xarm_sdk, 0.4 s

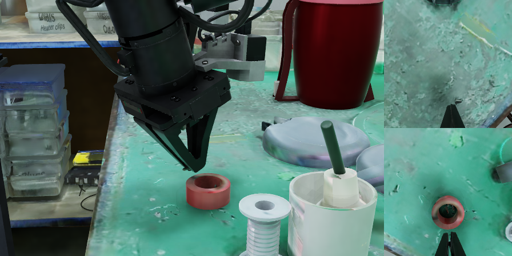R 437 -259 55, 27 17 -95, 58 -82 2, 5. L 433 46 73, 25 -26 -93, -70 -71 1, 0. Camera 420 -713 256, 3 94 -35, 100 -4 -1
right.set_servo_cartesian([436.8, -259.5, 55.0, 179.0, -18.4, 35.7])
right.set_gripper_position(44)
left.set_servo_cartesian([433.4, 46.0, 73.3, 179.2, -21.1, -44.5])
left.set_gripper_position(0)

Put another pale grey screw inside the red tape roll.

right.set_servo_cartesian([461.2, -242.2, 56.2, 178.8, -25.2, 38.8])
right.set_gripper_position(22)
left.set_servo_cartesian([428.4, 52.3, 35.3, 180.1, -16.7, -44.3])
